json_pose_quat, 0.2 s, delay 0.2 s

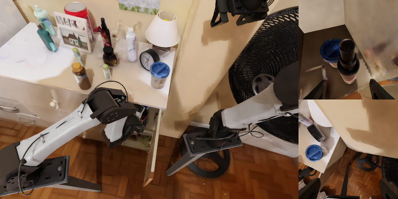R 275 -350 659, 44 1 -90, 2 -100 0, 92. L 246 -79 144, 65 -57 -50, -67 -75 -1, 70. Camera -122 -2 899, 53 -17 -83, -20 -98 7
{"right": {"position": [0.275, -0.350, 0.659], "rotation": [0.002, -0.974, -0.011, -0.227], "gripper": 0.092}, "left": {"position": [0.246, -0.079, 0.144], "rotation": [0.175, 0.809, -0.310, 0.468], "gripper": 0.070}}

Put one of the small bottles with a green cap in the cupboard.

{"left": {"position": [0.187, -0.011, 0.203], "rotation": [0.126, 0.839, -0.244, 0.470], "gripper": 0.071}}
